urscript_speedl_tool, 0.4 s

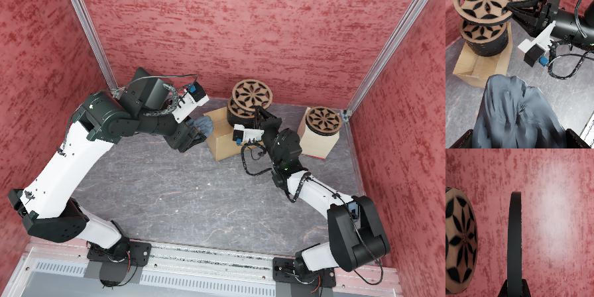R 133 603 563, -31 -12 94, 4 -99 -12, 9. L -60 515 410, 59 69 41, 57 0 -82, 74. Camera 904, 2 83 56, 100 -3 0

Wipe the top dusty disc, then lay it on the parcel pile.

speedl(in_tool([-0.011, -0.002, 0.011, -0.05, -0.03, 0.00]), a=5) # right
rq_move(255) # right
speedl(in_tool([0.000, 0.000, 0.000, 0.00, 0.00, 0.00]), a=5) # left
rq_move(169) # left
